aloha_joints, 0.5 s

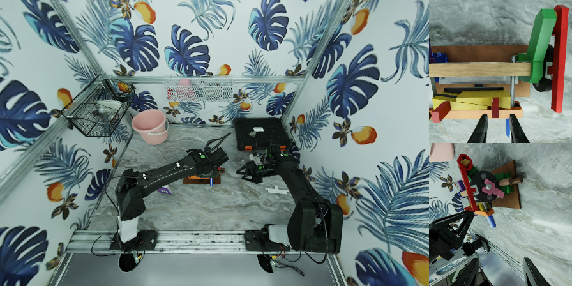R joints -5 82 58 -59 -49 14, 265 -200 157, 14 76 -64, -20 -61 -77, 50. L joints -49 116 101 -62 -17 -53, 292 -29 130, 37 -1 -93, 1 -100 1, 25. Camera -56 -61 808, 63 0 -78, 0 -100 0
[-0.858, 2.017, 1.769, -1.079, -0.303, -0.923, 0.27, -0.085, 1.430, 1.013, -1.023, -0.862, 0.238, 0.54]

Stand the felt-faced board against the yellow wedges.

[-0.875, 1.979, 1.806, -1.161, -0.307, -0.941, 0.28, -0.144, 1.398, 1.030, -1.101, -0.588, 0.547, 0.54]
